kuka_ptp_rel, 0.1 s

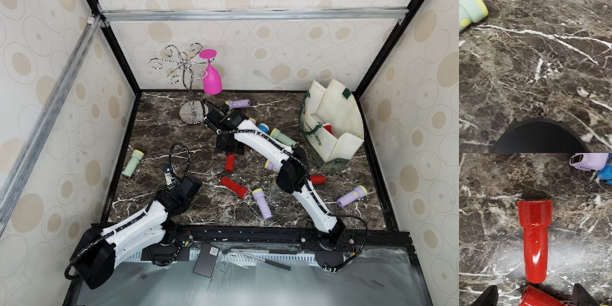R joints 52 140 141 -84 7 55, 324 70 109, 16 2 -99, -7 -100 -3, 67. L joints -40 45 14 -31 -44 -52, 200 290 56, 69 33 -65, 42 -91 -1, 40. Camera -178 44 985, 49 3 -87, 3 -100 -2

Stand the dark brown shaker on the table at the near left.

R: PTP_REL {A1 -0.15, A2 -0.01, A3 -0.61, A4 0.56, A5 0.02, A6 -0.17}
R: GRIP(66.9)
L: PTP_REL {A1 -0.25, A2 0.04, A3 -0.03, A4 -0.24, A5 -0.02, A6 -0.29}
L: GRIP(0.0)
